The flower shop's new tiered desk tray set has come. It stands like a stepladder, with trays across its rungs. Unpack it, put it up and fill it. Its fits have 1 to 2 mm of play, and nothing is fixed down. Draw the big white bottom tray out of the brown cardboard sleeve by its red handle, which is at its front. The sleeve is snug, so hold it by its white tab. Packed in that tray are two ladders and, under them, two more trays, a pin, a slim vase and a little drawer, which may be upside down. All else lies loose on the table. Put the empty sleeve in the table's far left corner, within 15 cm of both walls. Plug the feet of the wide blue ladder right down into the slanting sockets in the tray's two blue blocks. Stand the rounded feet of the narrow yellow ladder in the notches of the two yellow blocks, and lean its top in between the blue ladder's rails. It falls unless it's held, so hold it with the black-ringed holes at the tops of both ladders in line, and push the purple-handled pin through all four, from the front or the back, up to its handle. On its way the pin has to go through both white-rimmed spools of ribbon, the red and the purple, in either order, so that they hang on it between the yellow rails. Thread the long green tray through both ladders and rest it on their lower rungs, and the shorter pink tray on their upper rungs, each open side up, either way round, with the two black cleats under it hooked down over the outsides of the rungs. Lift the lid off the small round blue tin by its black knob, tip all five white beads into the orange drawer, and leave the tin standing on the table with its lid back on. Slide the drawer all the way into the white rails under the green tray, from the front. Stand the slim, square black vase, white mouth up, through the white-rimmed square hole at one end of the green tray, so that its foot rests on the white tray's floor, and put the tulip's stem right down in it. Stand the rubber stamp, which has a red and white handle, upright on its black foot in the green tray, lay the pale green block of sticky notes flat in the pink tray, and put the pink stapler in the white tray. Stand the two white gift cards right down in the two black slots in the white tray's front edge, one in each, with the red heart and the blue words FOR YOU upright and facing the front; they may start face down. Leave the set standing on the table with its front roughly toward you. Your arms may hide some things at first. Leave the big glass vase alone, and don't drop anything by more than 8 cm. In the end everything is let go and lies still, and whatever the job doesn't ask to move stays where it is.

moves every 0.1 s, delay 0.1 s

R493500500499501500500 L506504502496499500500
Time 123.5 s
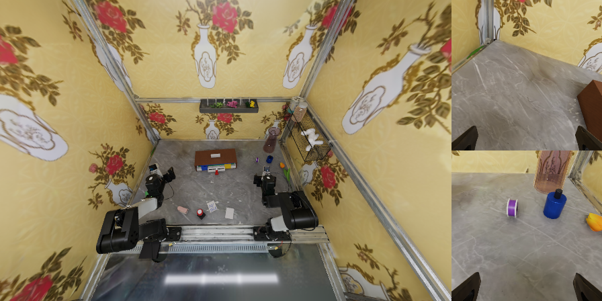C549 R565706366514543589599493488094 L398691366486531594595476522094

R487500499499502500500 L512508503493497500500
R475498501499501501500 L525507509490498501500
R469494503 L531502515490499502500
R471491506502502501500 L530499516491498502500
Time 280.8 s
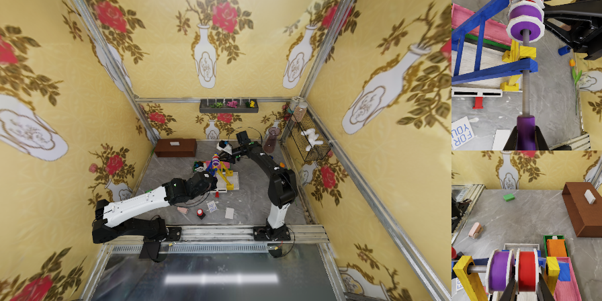C549 R486660367410544498498500600020 L486661331543566561582443503015

R498499501 L501500500500501499485
R498500501 L502499501500499499485
R498499501 L504499502500498500490
R498499501 L503499507
R498499501 L502498512
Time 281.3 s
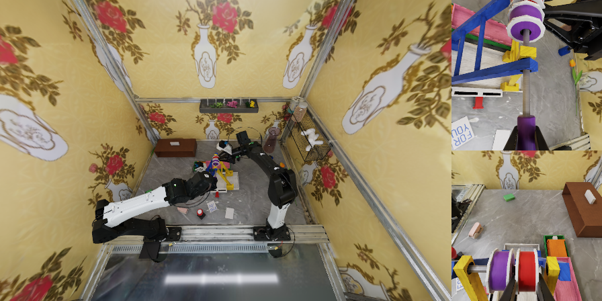C549 R486660367410544498498500600020 L486662331543566562582443503015

R498499501 L501498514
R498499501 L503498514
L503498514
L503498514
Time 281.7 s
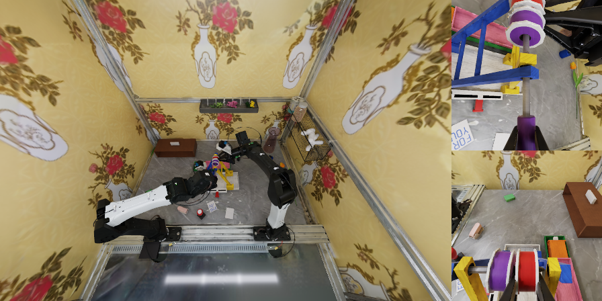C549 R486660367410544498498500600020 L486662334542566562582443505015

L503498514
L504498514
L504498514
L504498514
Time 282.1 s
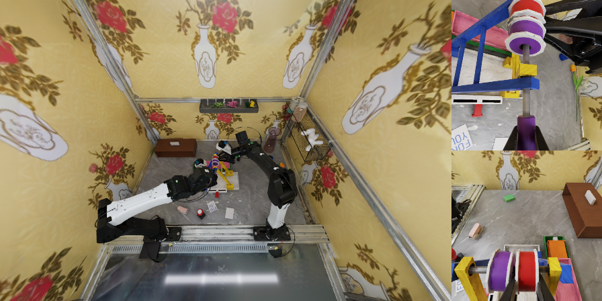C549 R486660367410544498498500600020 L486662337542566562582443505015

L504498512
L503498512500501500490
L503499513
L503499513
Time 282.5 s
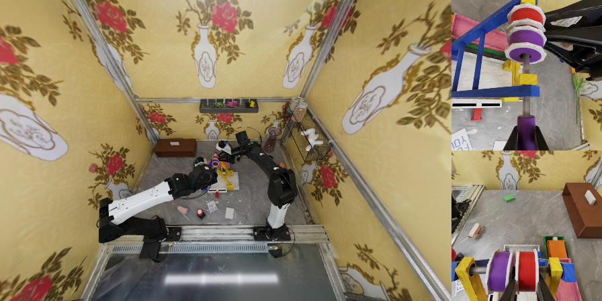C549 R486660367410544498498500600020 L486661339542566562582443505015

L503499511
L503500508
L503500508
L503500508
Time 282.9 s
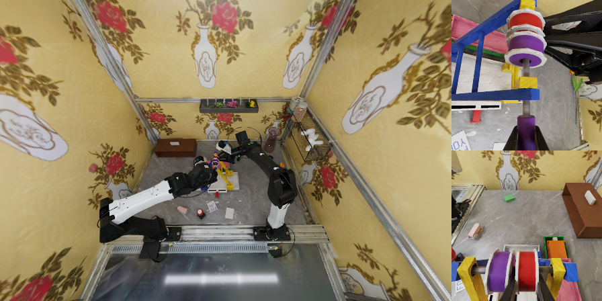C549 R486660367410544498498500600020 L485661340543566562582442505015

L503500508
L503501506
L502501505
L502500503
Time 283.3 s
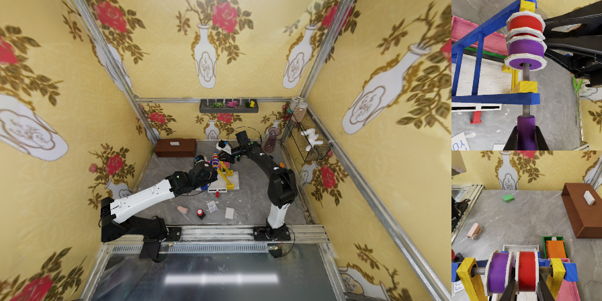C549 R486660367410544499498499600020 L486661342542566562582443505015

hold
hold
hold
hold
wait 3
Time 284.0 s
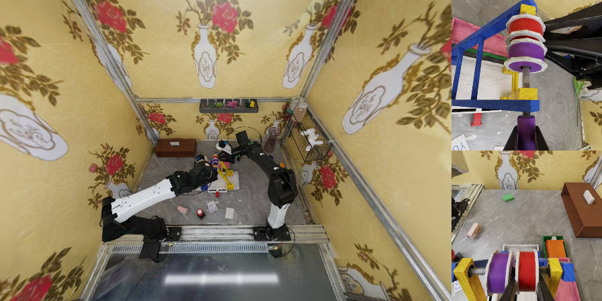C549 R486660367410544499498499600020 L486661342542566562582443505015

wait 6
L500499502
L499500505501501500490
L499500506
L500500504
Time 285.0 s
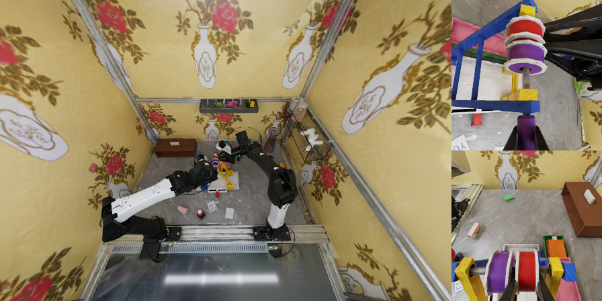C549 R486660367411545499498500600020 L486661343542566562582443504015

L501500502
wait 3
R500499500500500500514 L501500499
R500499500500500500509 L502500496
R500499500500500500507 L502500496
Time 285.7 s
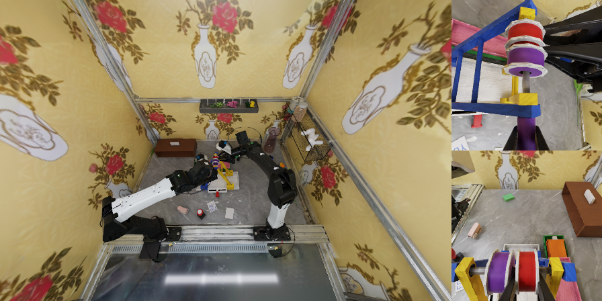C549 R486660367411545498498500600030 L486661343543566562582443504016

L500500497
R507498500 L499501498500500500519
R514496498499499500500 L499501497500500500519
R522491499 L499501497500500500516
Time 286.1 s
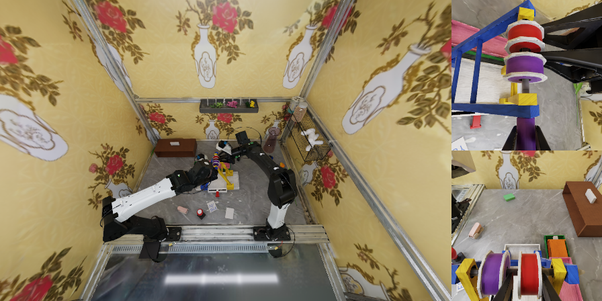C549 R486661366411545497498501600028 L486661343544565562582442503033

R528485501500500501500 L497503497
R528485502 L492501492499499503500
R524488500500500501500 L487499487498498504500
R515492497 L483490481498498503500
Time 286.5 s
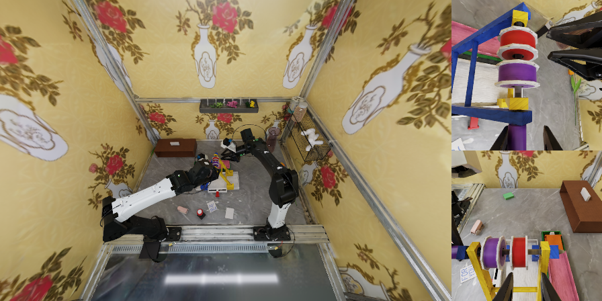C549 R494656368411545499499500600028 L487661342544566561582443502033

R508496496 L478480478
R510500503500503501500 L479474480500497499500
R514502510501508501500 L482474484501497498500
R525507516501515501500 L486485490500497500500
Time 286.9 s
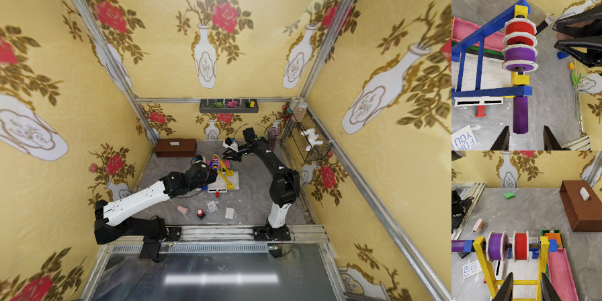C549 R496656368411545500500500600028 L483655336545565561582443501033

R534513521500520500500 L489494495499497501500
R540516525500524499513 L490500497500501502500
R542517529500526498513 L490502496502506503500
R532514525501521498507 L491502496502507503500
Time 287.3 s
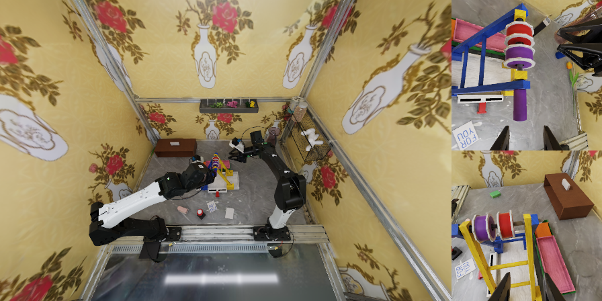C549 R507660372412545517520502598040 L482654334545566560583444499033

R533514525501521498500 L488507493503511504500
R535515526501522498500 L486511493504515505500
R533514522500520498500 L487512493503514504500
R536514523501522498500 L487512491504517505500
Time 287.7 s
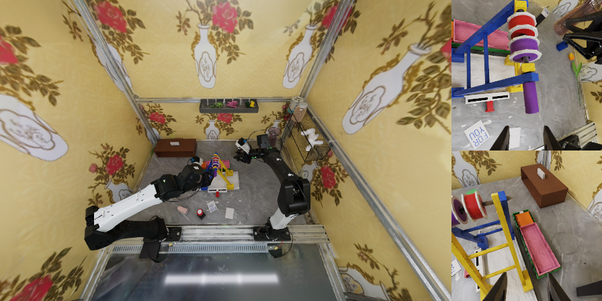C549 R516665377418547532538504592040 L478658332549567556585448489033

R537514524501523498500 L488513489505520505500
R533513521501520498500 L489512490505518505500
R537513524501522498500 L488513489505519505517
R539515524501523497500 L488513489506522505517
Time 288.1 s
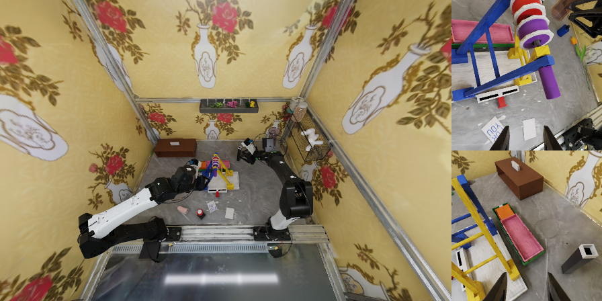C549 R525668382425549545554504584040 L474662330554567550584453473041

R535513520501520498500 L489513491505518504509
R538513521501522498500 L489513489505520505500
R541513523502524498500 L489514487506522505500
R537512519502521498500 L490513489505519504500
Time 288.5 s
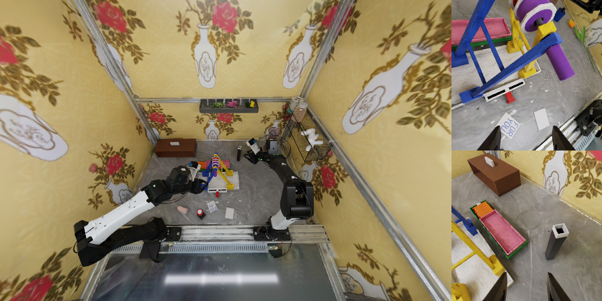C549 R534673386436551557568505573040 L469667328558569544580459457049

R540512521502522497500 L488514487505520505500
R542512523502524497500 L488515486505523505500
R537512520502521497500 L488515487504519505500
R541516520501523498500 L487518484504521506500
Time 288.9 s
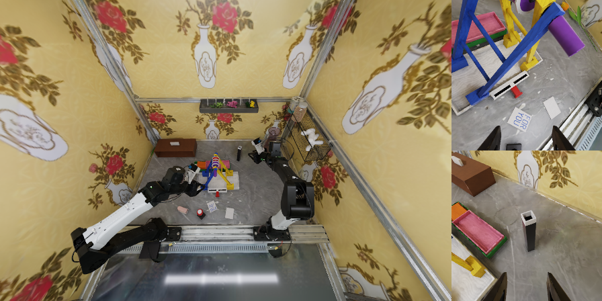C549 R544676391448552568581504559040 L464672327561569538574466442049

R544519522500525498500 L486519482504523506500
R539518519500522498500 L487516484503519505500
R542522520499523498500 L486518483503520505500
R545524520499525498500 L486519481503523506500
